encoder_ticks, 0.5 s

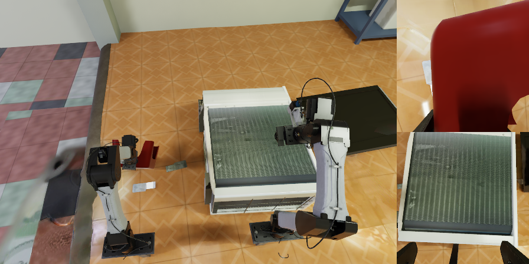R joints -12 76 99 -83 -7 -12, 274 -349 653, 51 1 -86, 2 -100 0, 92. L joints 2 127 68 -15 -16 -82, 422 368 257, 26 29 -92, 96 -11 24, 53. Camera -130 10 1319, 56 -3 -83, -8 -100 -2
1909,2909,3175,1100,1972,1917,92,2066,3496,2825,1881,1865,1112,53

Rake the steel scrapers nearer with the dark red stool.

1909,2909,3175,1100,1972,1917,92,2066,3498,2819,1901,1855,1115,15
